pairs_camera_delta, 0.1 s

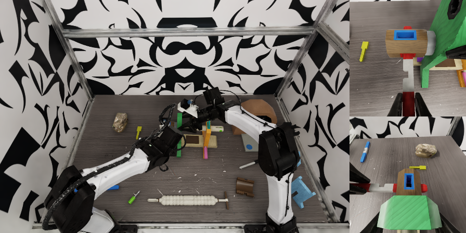R 28 27 893, -86 29 42, 5 -78 63, 64. L -37 112 853, 5 -10 99, 100 4 -5, 16. Camera 882, 0 -63 -78

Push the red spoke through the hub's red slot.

R: position x=-2 y=+1 z=-1 rotation rx=+0.3 ry=-0.3 rz=+0.1 grip=-14 | L: position x=-5 y=-4 z=+7 rotation rx=+0.0 ry=-0.1 rz=+0.6 grip=-1
